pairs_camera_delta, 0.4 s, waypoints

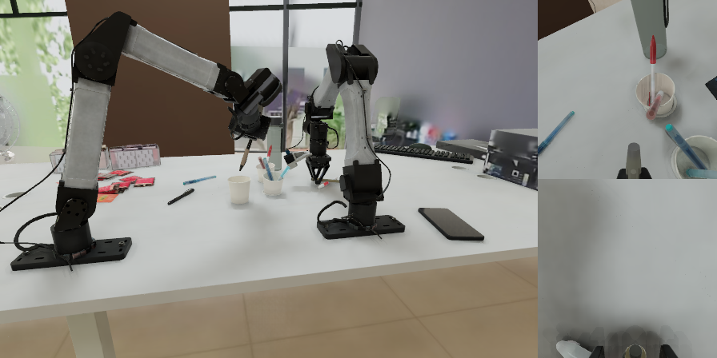R 165 0 1012, 0 95 30, -11 -30 95, 36. L -49 -130 860, 2 21 98, 95 30 -8, 8. Camera 329, 0 -95 -31

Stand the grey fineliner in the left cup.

R: rotation rx=+0.0 ry=+0.4 rz=+0.1 grip=-1 | L: position x=-3 y=+55 z=+12 rotation rx=+1.4 ry=-0.2 rz=-0.1 grip=-8
